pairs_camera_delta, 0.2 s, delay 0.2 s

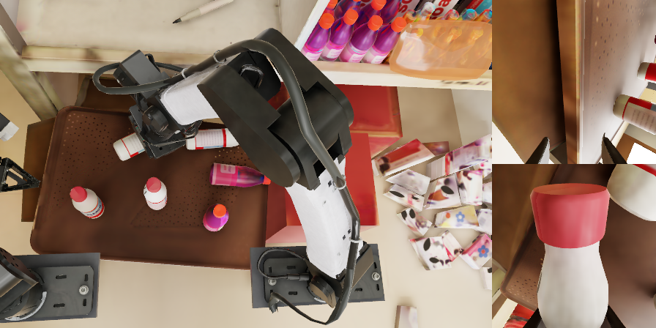R -192 -51 816, -41 18 89, 48 88 3, 40. L -421 37 799, 64 25 72, 76 -12 -64, 41. Camera 1184, 16 -28 -95

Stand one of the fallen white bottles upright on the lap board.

R: position x=+1 y=+0 z=-1 rotation rx=+0.4 ry=+0.8 rz=+0.5 grip=-40 | L: position x=+0 y=+0 z=+0 rotation rx=+0.0 ry=+0.0 rz=-0.1 grip=+1
